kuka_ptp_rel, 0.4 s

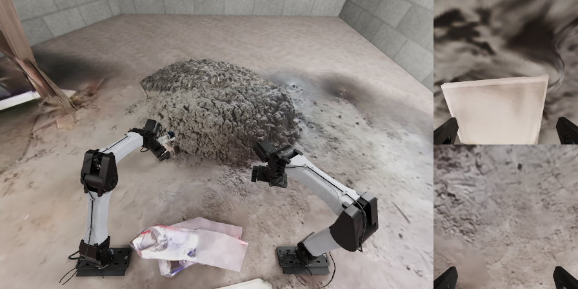R joints 30 90 77 -72 7 43, 266 -268 153, 15 -5 -99, -23 -97 2, 94. L joints -15 133 109 -45 4 34, 512 253 39, 31 -15 -94, -74 -66 -14, 93. Camera -94 -36 872, 62 -2 -79, -1 -100 1

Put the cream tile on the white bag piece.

R: GRIP(94.1)
L: PTP_REL {A1 1.82, A2 5.19, A3 8.20, A4 -8.68, A5 6.38, A6 2.20}
L: GRIP(93.9)
